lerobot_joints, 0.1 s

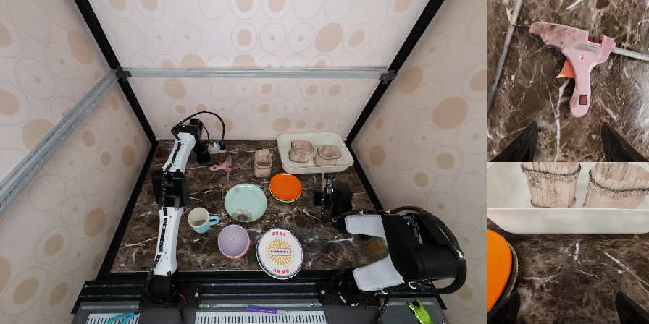R joints 4 91 25 35 4 -1, 387 -295 61, 86 -2 -51, 1 -100 5, 92. L joints -4 151 151 -76 16 72, 548 217 76, 21 -29 -93, -96 -24 -14, 60. Camera -57 66 794, 64 -2 -77, -1 -100 1
{"right_j1.pos": 4.2, "right_j2.pos": 90.6, "right_j3.pos": 24.9, "right_j4.pos": 35.4, "right_j5.pos": 3.8, "right_j6.pos": -1.4, "right_grip.pos": 100, "left_j1.pos": -4.0, "left_j2.pos": 151.3, "left_j3.pos": 150.5, "left_j4.pos": -75.7, "left_j5.pos": 15.6, "left_j6.pos": 71.5, "left_grip.pos": 65}

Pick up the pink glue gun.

{"right_j1.pos": 4.2, "right_j2.pos": 90.6, "right_j3.pos": 24.9, "right_j4.pos": 35.4, "right_j5.pos": 3.8, "right_j6.pos": -1.4, "right_grip.pos": 100, "left_j1.pos": -4.1, "left_j2.pos": 151.4, "left_j3.pos": 150.1, "left_j4.pos": -77.3, "left_j5.pos": 16.9, "left_j6.pos": 72.1, "left_grip.pos": 65}
